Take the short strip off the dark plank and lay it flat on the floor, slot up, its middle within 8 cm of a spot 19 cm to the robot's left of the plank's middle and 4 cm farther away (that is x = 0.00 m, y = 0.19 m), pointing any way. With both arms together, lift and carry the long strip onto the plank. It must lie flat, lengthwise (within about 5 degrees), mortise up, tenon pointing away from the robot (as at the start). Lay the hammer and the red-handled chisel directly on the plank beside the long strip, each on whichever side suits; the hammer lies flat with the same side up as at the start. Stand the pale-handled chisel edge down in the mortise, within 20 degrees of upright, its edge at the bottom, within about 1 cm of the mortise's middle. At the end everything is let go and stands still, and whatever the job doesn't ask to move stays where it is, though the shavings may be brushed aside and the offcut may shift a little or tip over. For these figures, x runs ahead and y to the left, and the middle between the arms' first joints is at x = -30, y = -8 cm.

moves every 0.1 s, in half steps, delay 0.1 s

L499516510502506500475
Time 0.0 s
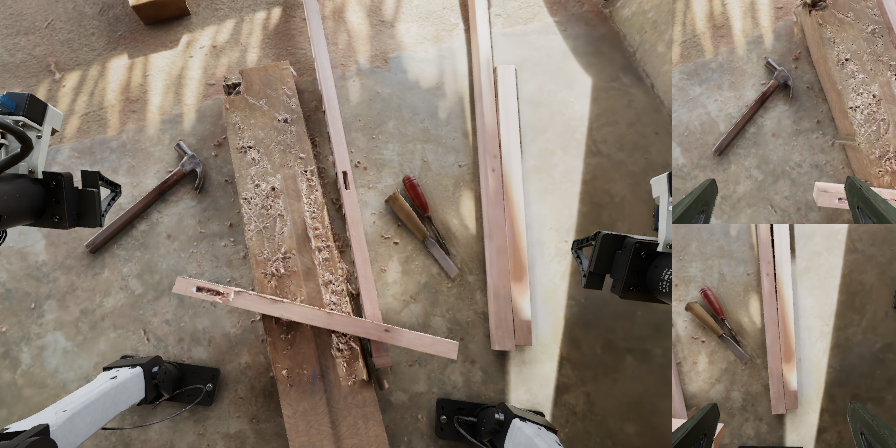C575 R588619273503589545599502489092 L413619294504588548600500492092

L496532519506512497476
L493554529510520495489
L497562532511530493500
L504564534513536491500
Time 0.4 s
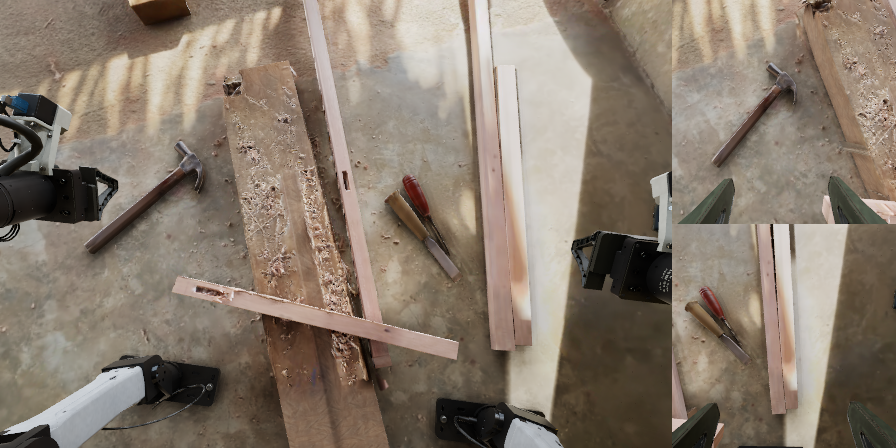C575 R588619273503589545599502489092 L410627299507586551599499488069

L510540519511530493500
L512542521511532493500
L509548531515534492500
L506566536515538490500
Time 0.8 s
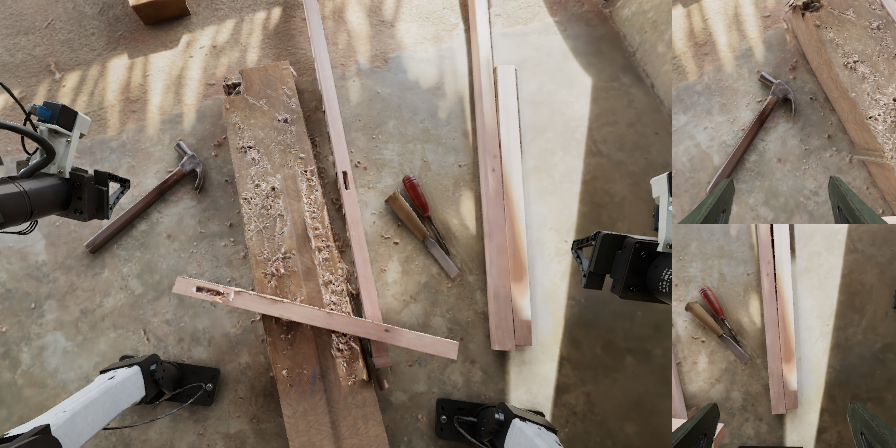C575 R588619273503589545599502489092 L409636304515582555597498475069

L509552523509532491500
L511556525509534489500
L510554535515534490500
L506570540515538488500
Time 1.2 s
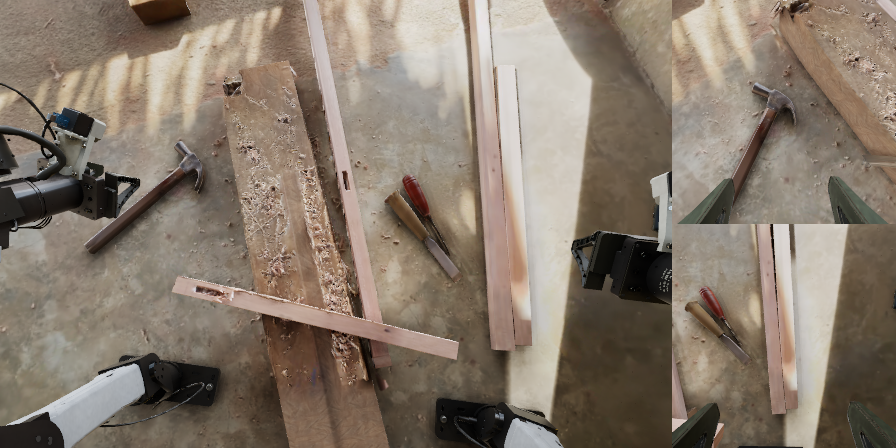C575 R588619273503589545599502489092 L408645310525578557593498462069

L511556523509532489500
L511552525511532491500
L510552533517534490500
L506564536515536488500
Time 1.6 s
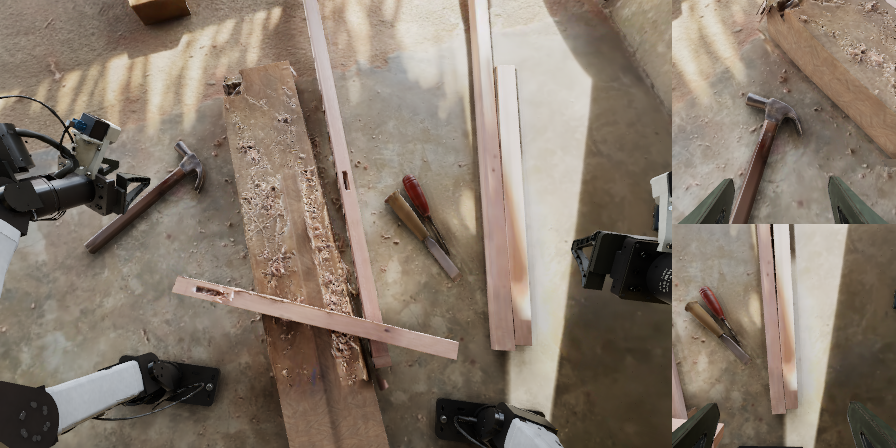C575 R588619273503589545599502489092 L407654315534575557587497452069

L508556521509530489500
L510542519513528491500
L510530521515526492500
L508532517513524491500
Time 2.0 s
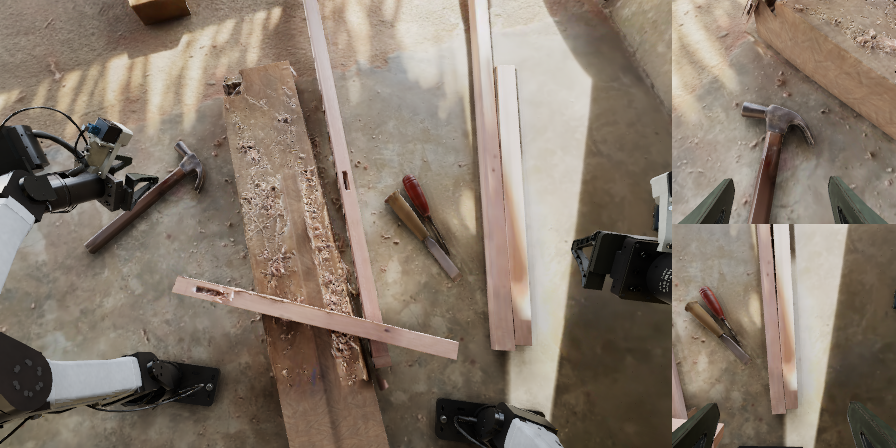C575 R588619273503589545599502489092 L406664320543572555581497441069

L508530515509520491500
L507518513511518493500
L507510513511516493500
L503506514511514493500
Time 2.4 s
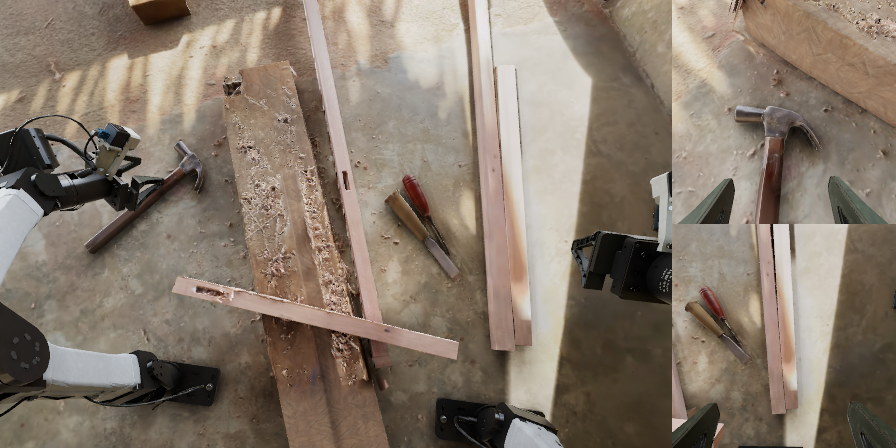C575 R588619273503589545599502489092 L406670322548570552576496435069

L502506516512512495500
L502502518512512495500
L502500520512512495500
L502496518512510495500
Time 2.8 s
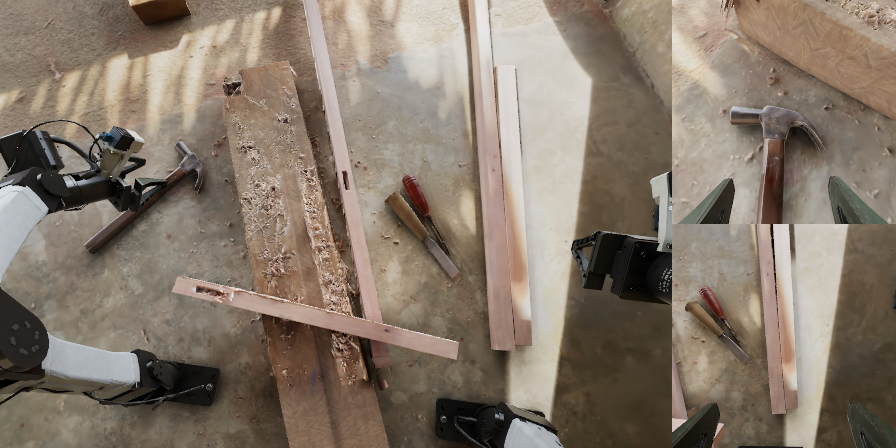C575 R588619273503589545599502489092 L407673323551569551573496432069

L502490516512508495500
L501484514510506495500
L499484512510504497500
L499486512510504497500
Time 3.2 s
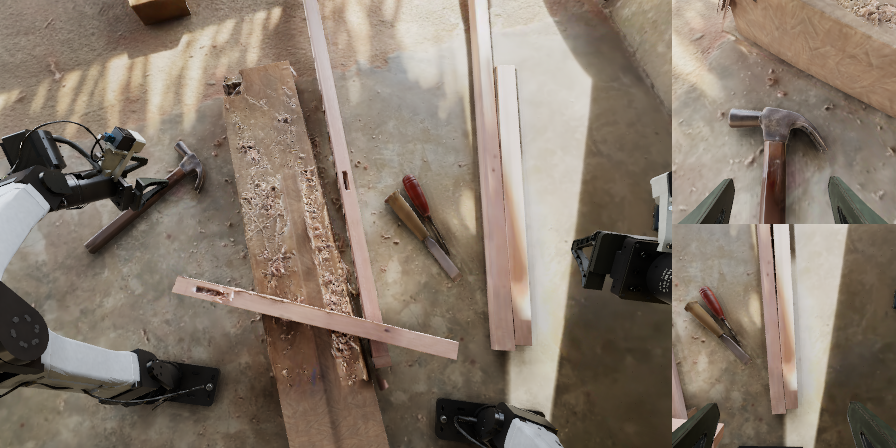C575 R588619273503589545599502489092 L407674323553568551572496430069

L501486510508504495500
L501490508506504495500
L501492506
hold
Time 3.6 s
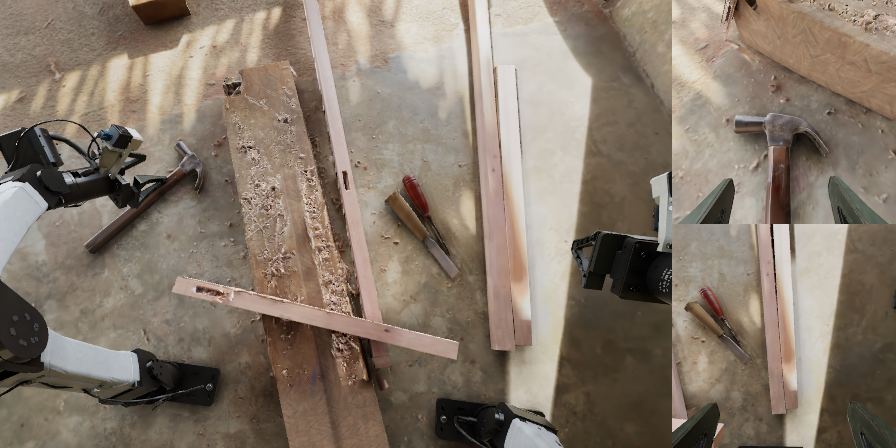C575 R588619273503589545599502489092 L406672325554566552571498429068

hold
hold
hold
hold
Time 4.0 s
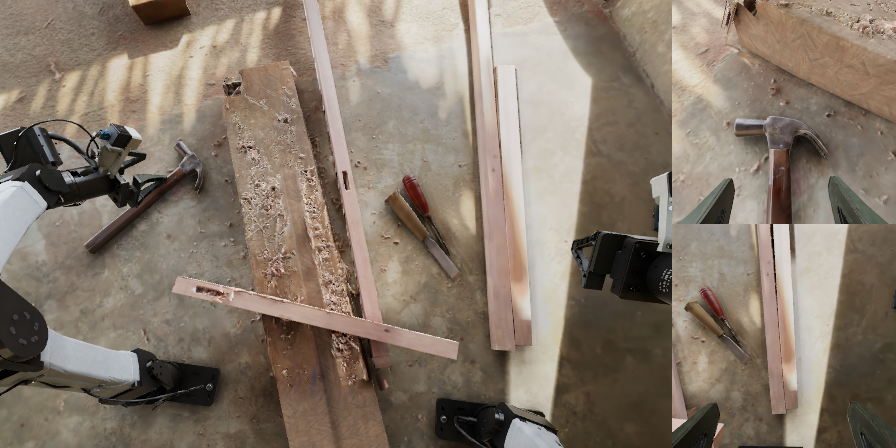C575 R588619273503589545599502489092 L407672325555565552570498429068

L504512502
L509524505
L517548510
L525564507
L528564495490498497500
L525560491488496497500
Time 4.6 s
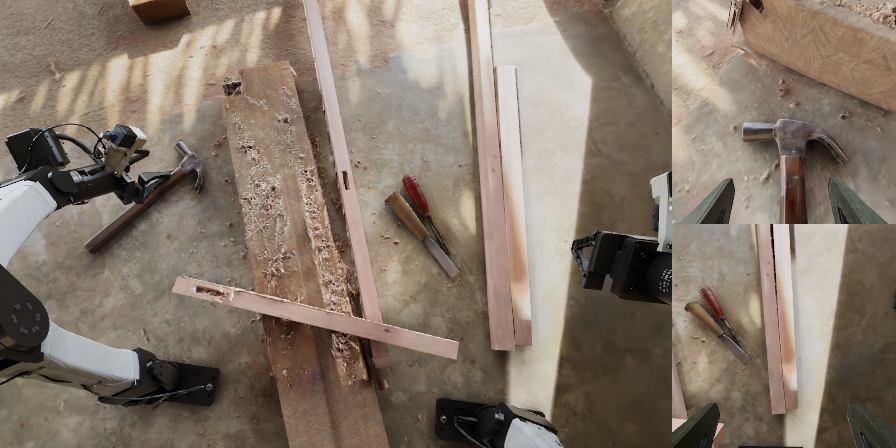C575 R588619273503589545599502489092 L407678328555563554570501428068

L517552494492496499500
L515554492490496499500
L515546488488496499500
L513540489490496499500
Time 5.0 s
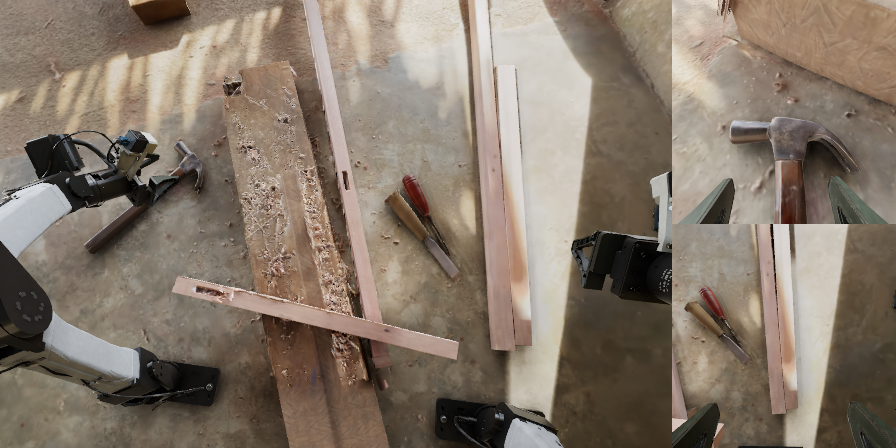C575 R588619273503589545599502489092 L408683329555563554570500429068

L511536491492498501500
L513538489492498501500
L513540487492498501500
L513538489492498501500
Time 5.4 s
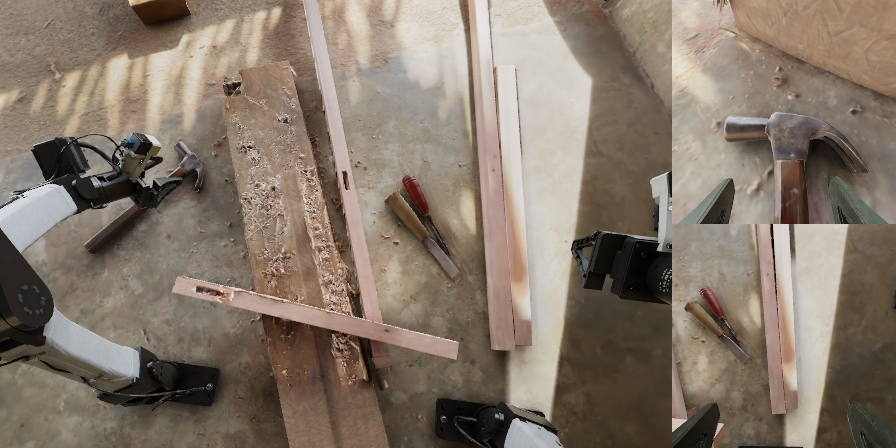C575 R588619273503589545599502489092 L408686330555563555570501429068

L511538489490498499500
L511532489490498499500
L511524489492498501500
L511518491494498501500
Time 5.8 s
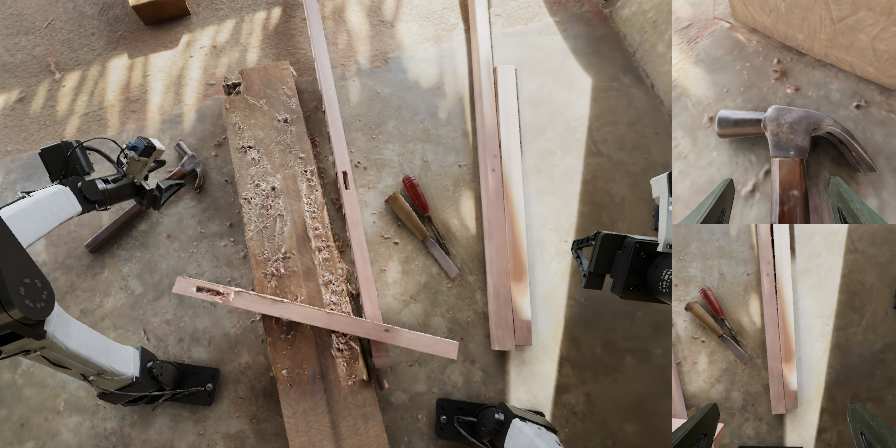C575 R588619273503589545599502489092 L409689329555563554570499429068

L511516491494498501500
L511516489494498501500
L511516489492498501500
L509514491494498501500
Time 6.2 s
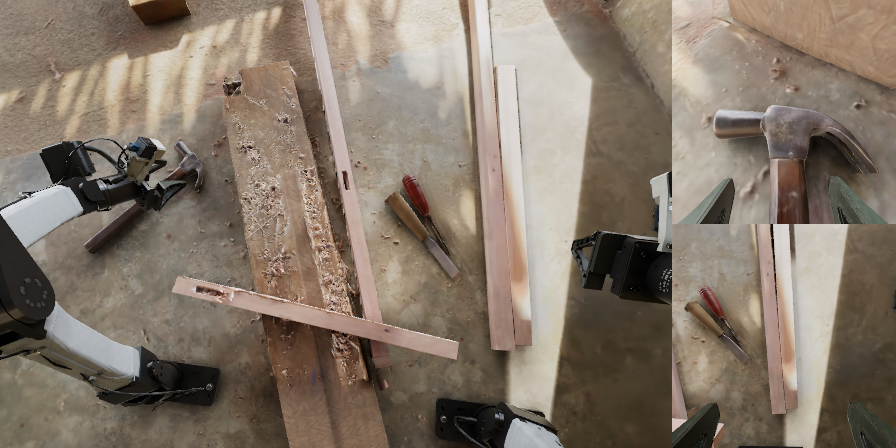C575 R588619273503589545599502489092 L409690329555564553570499429068

L504508496
L502506496
hold
hold
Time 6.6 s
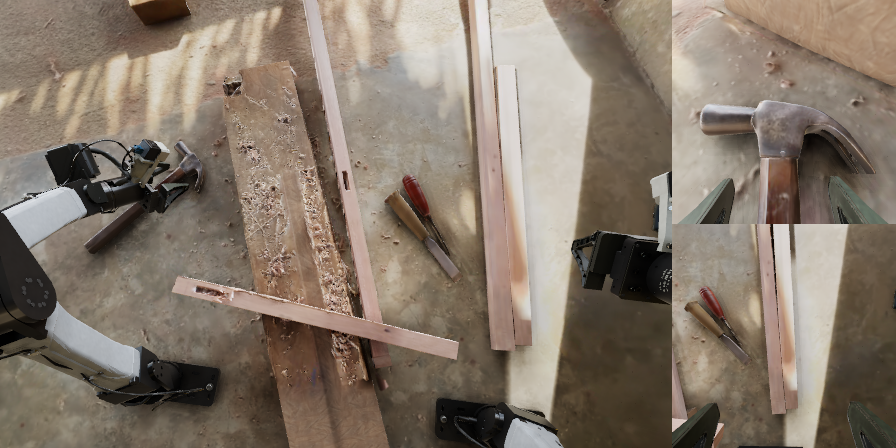C575 R588619273503589545599502489092 L410691328555565553571497430068

hold
hold
L500498500500500500460
L500498500500500500460
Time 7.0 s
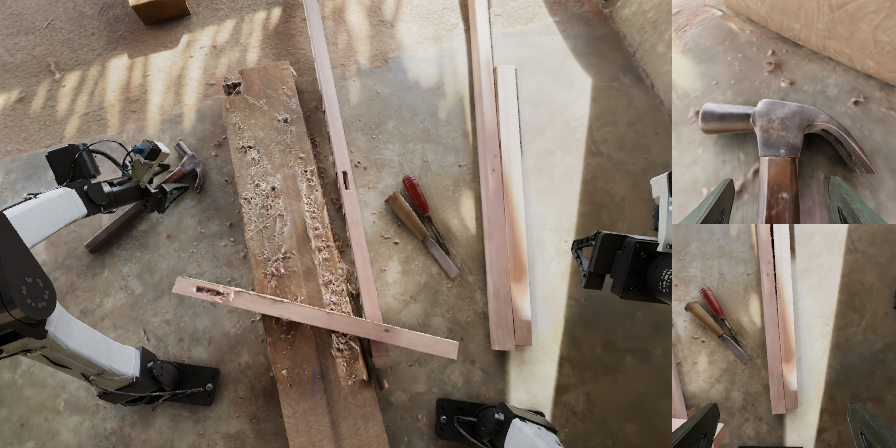C575 R588619273503589545599502489092 L410691328555565553571497430047

L500498500500500500460
L502498500500500500470
L502498500500500500473
L502498500500500500473
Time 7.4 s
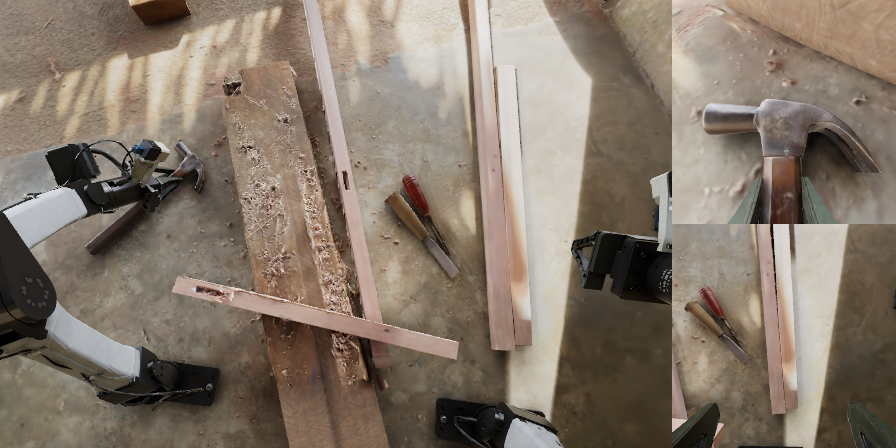C575 R588619273503589545599502489092 L410691328554565553571498430027

L502498500500500500473
L502488500
L502480502
L501456506
L501432512
L502400518
L501370528512498501490
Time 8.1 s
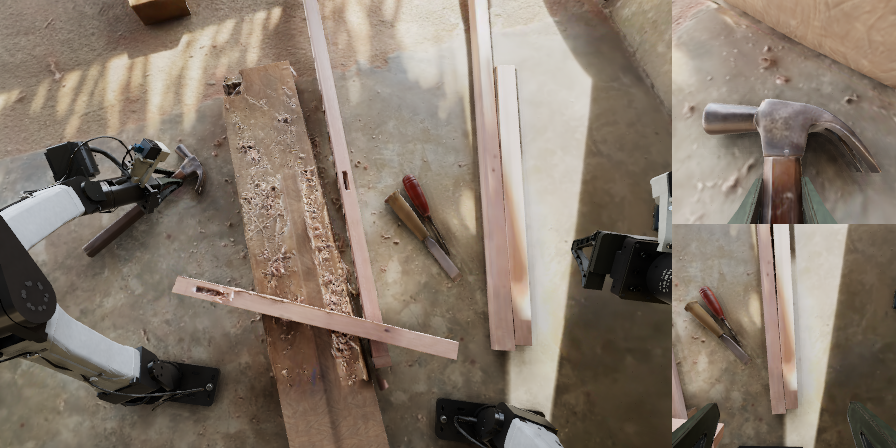C575 R588619273503589545599502489092 L411690325554570547571492431027

L506332540520494500490
L503340550530496501490
L504360552534500498490
L509348545530498497490
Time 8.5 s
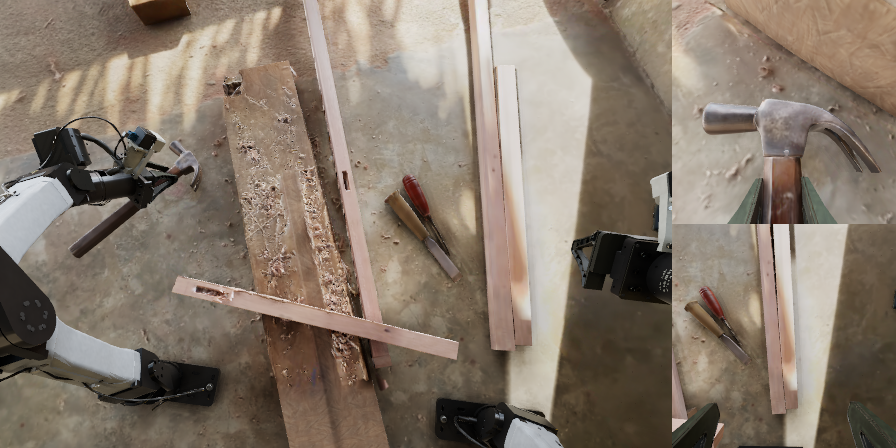C575 R588619273503589545599502489092 L411680326551572547574491434027

L527330543524488495490
L527338543530490497490
L517352546534494496490
L523344544530490497490
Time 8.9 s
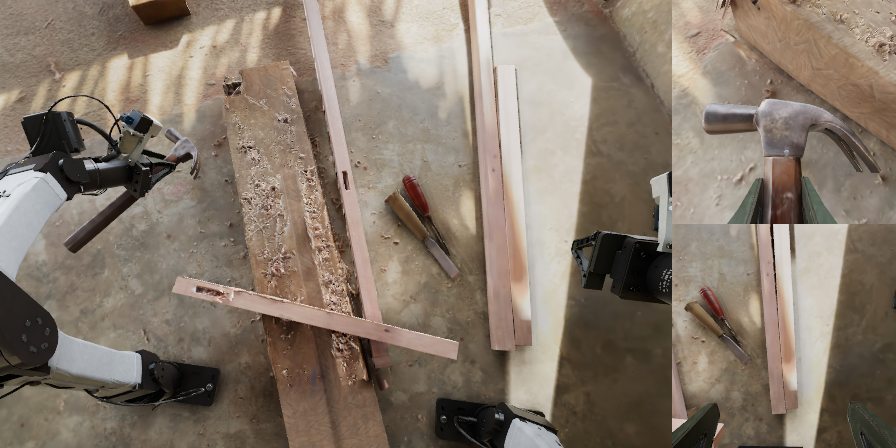C575 R588619273503589545599502489092 L414669328547572550578492438027

L544336552526476497490
L541344548528480497490
L526358539532488495490
L529352547532478497490
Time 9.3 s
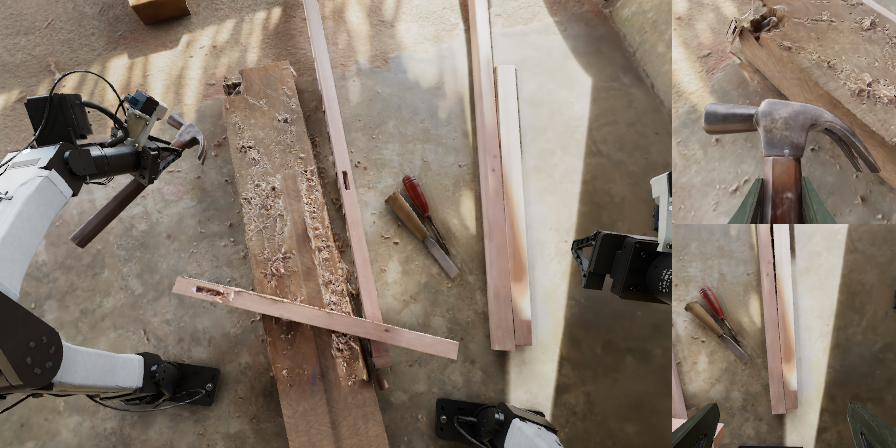C575 R588619273503589545599502489092 L421662331543574552582492444027

L540356554530468501490
L538360550530474501490
L520364540534484496490
L519364544534476498490
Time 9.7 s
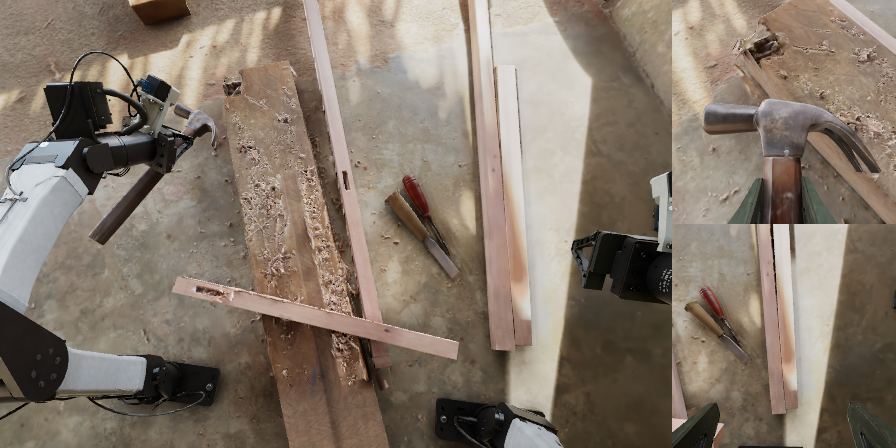C575 R588619273503589545599502489092 L428658334536575556588493453027

L521366548532472501490
L544360558534466500490
L536364551534474498490
L536372554534468498490
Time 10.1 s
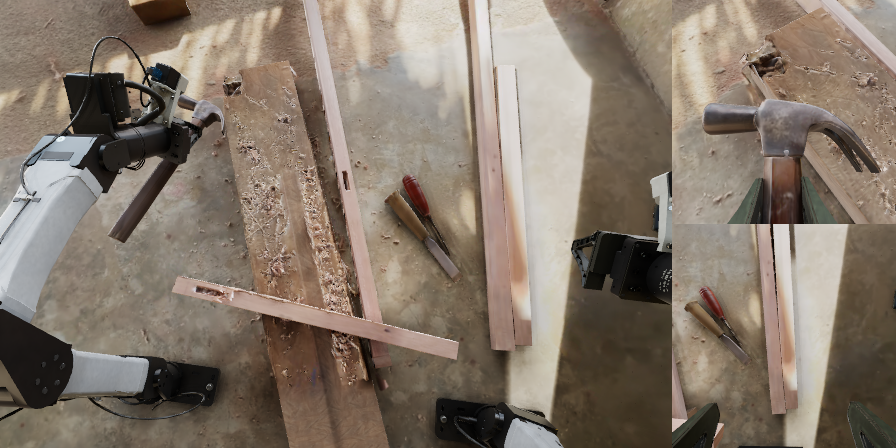C575 R588619273503589545599502489092 L435653338527575561593496464027

L524384552530468499490
L535392561530460499490
L549402567528456499490
L547414561526458499490
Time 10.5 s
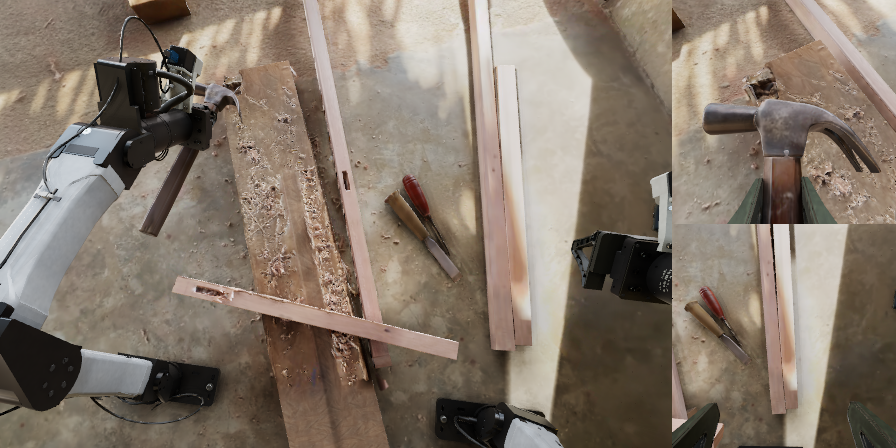C575 R588619273503589545599502489092 L442648342518573566597499475027

L545422562524456499490
L539422562526452499490
L542420570528450499490
L545426568530454499490
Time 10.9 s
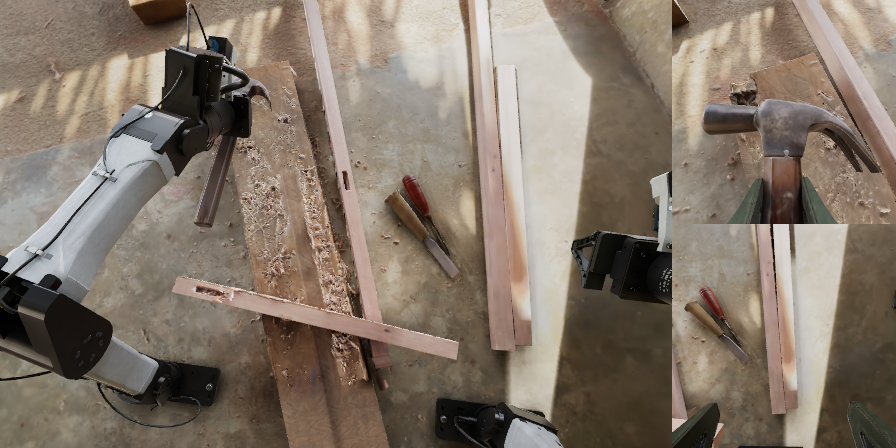C575 R588619273503589545599502489092 L454651347506575566599501490027

L547430567530460497490
L539434564530464497490
L528446557530470497490
L522458552530476497490
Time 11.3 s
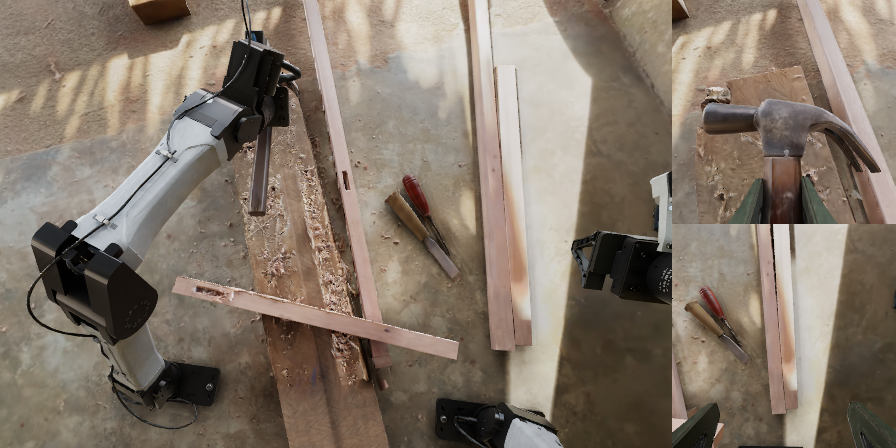C575 R588619273503589545599502489092 L467656354496574567600503503027

L503470544528480499490
L492476541528484499490
L483460532528486499490
L476470525522486502490
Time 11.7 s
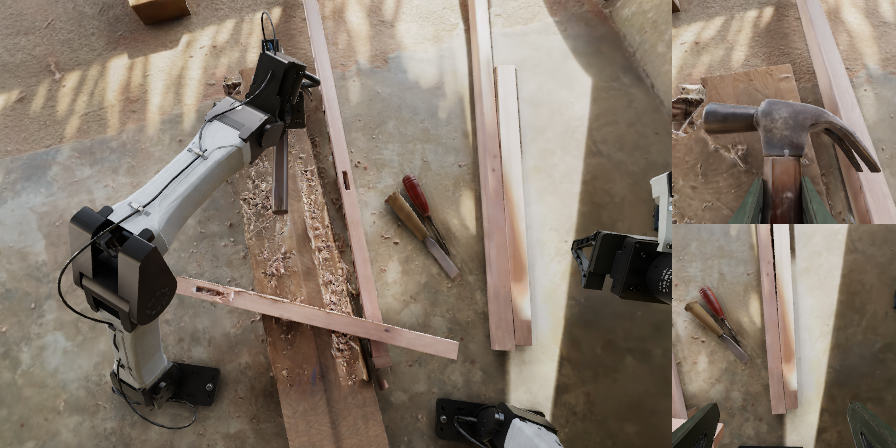C575 R588619273503589545599502489092 L471663357495572570600501506027

L478476522520486502490
L480466524522488502490
L481468526520488502490
L480472522516490502490
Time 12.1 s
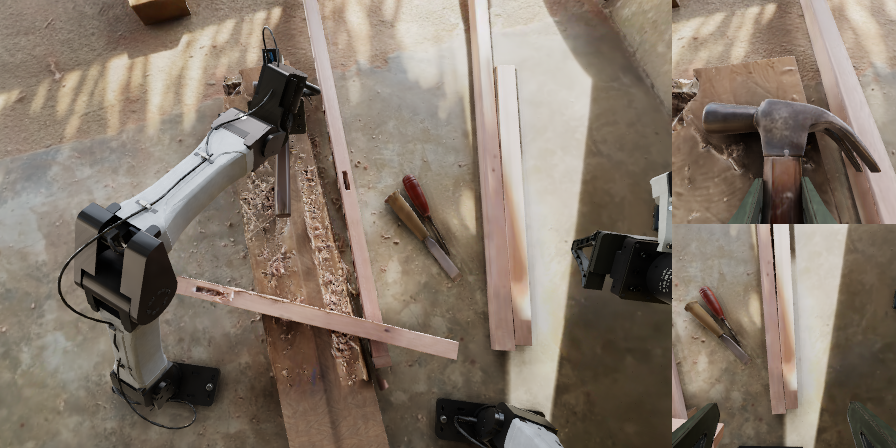C575 R588619273503589545599502489092 L470667357494570571600501507027

L482480520514490502490
L482480518514490502490
L482484518512492503490
L484490516510492503490
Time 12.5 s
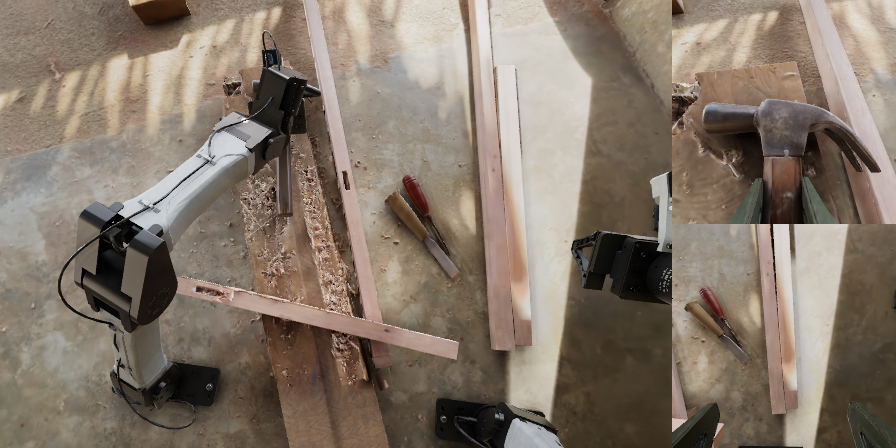C575 R588619273503589545599502489092 L470667358494568573600500508027

L484494516508492503490
L483500514506494503490
L483504514506494501490
L483504514504494502490
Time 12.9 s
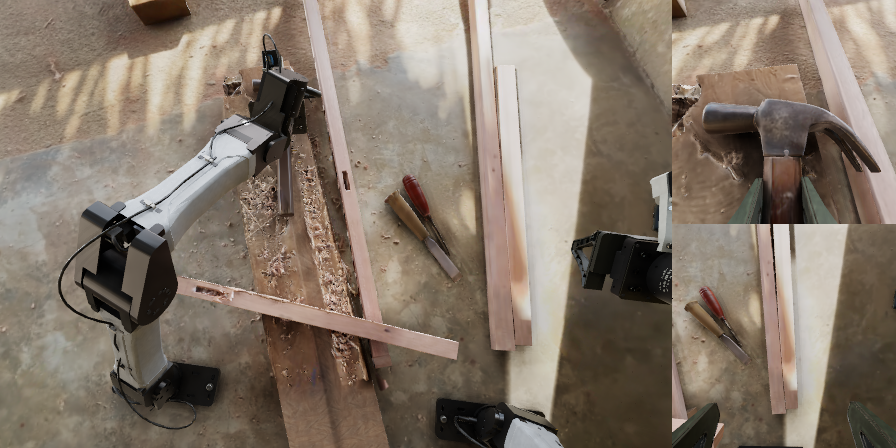C575 R588619273503589545599502489092 L470668359493566575600500509027

L485504512502494502490
L487502509502494502490
L487502511502494502490
L485504512502494502490
L485502512502494502490
L489502509
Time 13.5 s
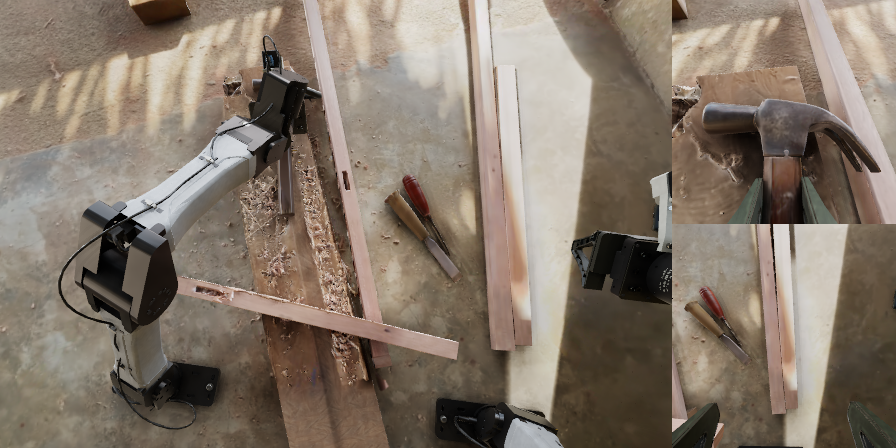C575 R588619273503589545599502489092 L470668359493565575600500509027

L491502509
L491502507
L491500507
L491500507
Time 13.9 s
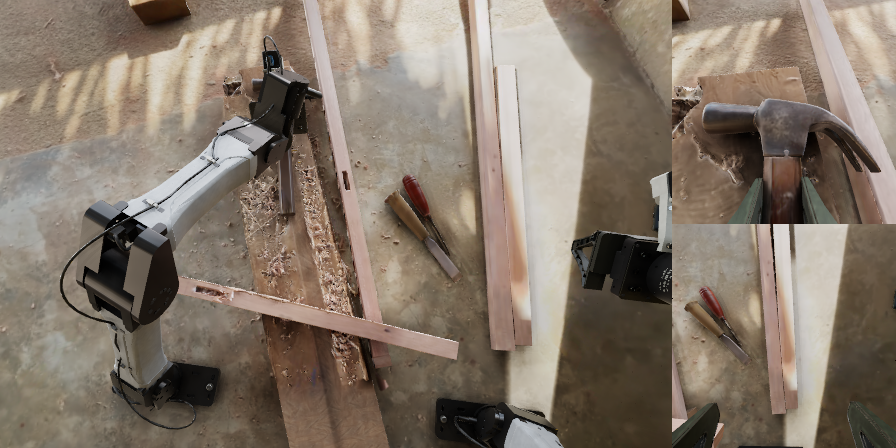C575 R588619273503589545599502489092 L470668360492565576599501510027

L493500507
L492502505
L492500503
L494500503
L494500503
L494500503
L496500500
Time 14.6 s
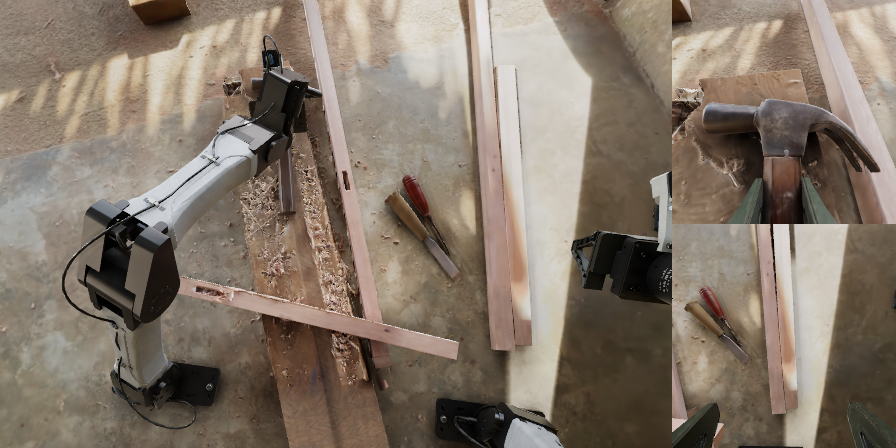C575 R588619273503589545599502489092 L469668360491565576599501511027

hold
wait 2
L500502498500500500540
L500502498500500500540
L500500498500502500533
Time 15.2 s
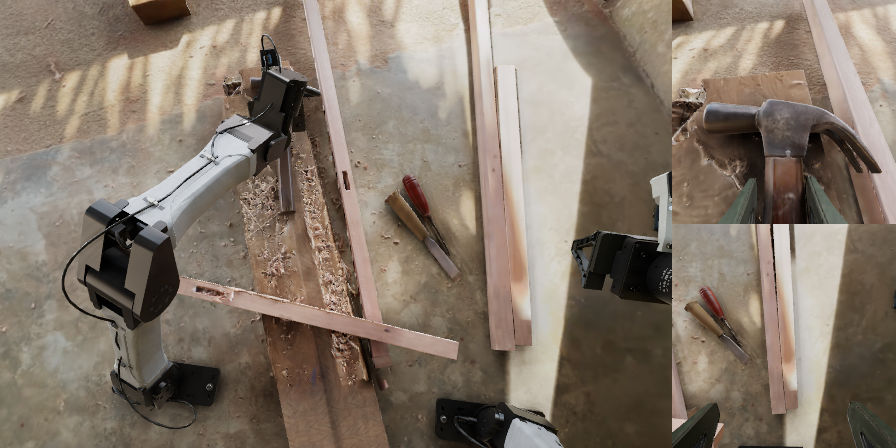C575 R588619273503589545599502489092 L467668361490565575599500513065

L512498495500504502505
L515498492500506502500
L513500493
L509500493
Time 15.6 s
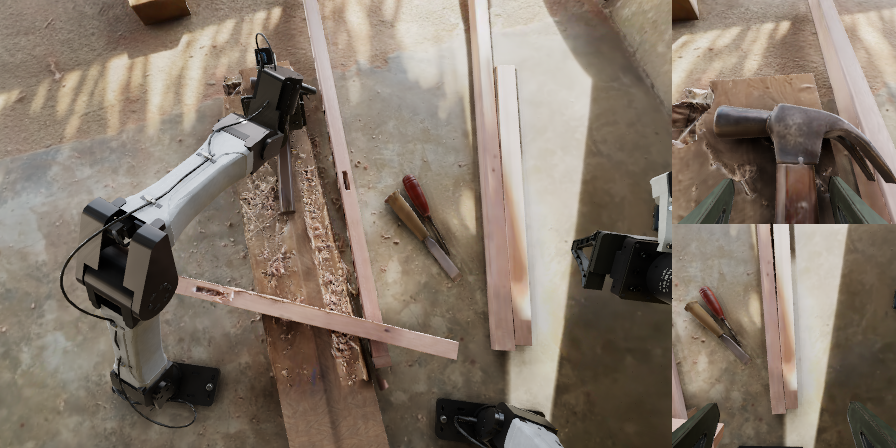C575 R588619273503589545599502489092 L467668361490564576599500514069

L509500493
L510488497
L508478499
L507456505
